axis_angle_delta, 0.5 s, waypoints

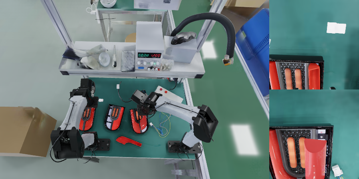R 189 -27 113, 17 8 -98, 16 -99 -5, 19. L 229 309 121, 22 10 -97, -2 -99 -10, 36. Camera -147 31 971, 50 1 -86, 2 -100 1

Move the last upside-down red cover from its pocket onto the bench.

right position: -0.1 -1.1 -2.5; rotation: -1.00 0.04 0.02 3.0; gripper: 1.4
left position: -1.0 0.5 -2.1; rotation: 0.39 0.89 0.22 3.7; gripper: 3.7
